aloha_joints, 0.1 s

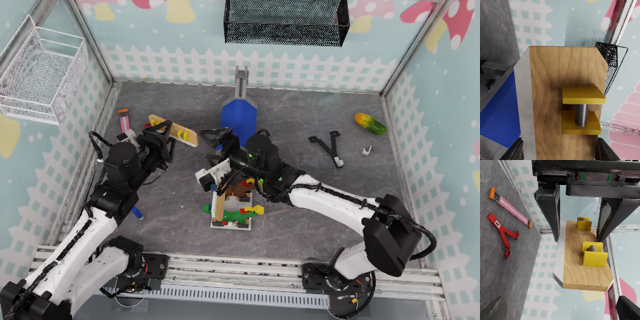R joints 52 86 57 18 -10 -85, 271 93 270, 45 87 -19, 19 11 98, 90. L joints -18 45 34 1 2 -95, 306 197 277, 92 -34 -17, 20 4 98, 55. Camera -145 -12 944, 49 2 -87, 6 -100 1
[-0.320, 0.785, 0.598, 0.025, 0.035, -1.666, 0.60, 0.912, 1.504, 1.002, 0.317, -0.180, -1.490, 0.97]

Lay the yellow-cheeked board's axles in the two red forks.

[-0.320, 0.783, 0.602, 0.055, 0.035, -1.663, 0.15, 0.912, 1.490, 1.029, 0.344, -0.198, -1.484, 0.98]
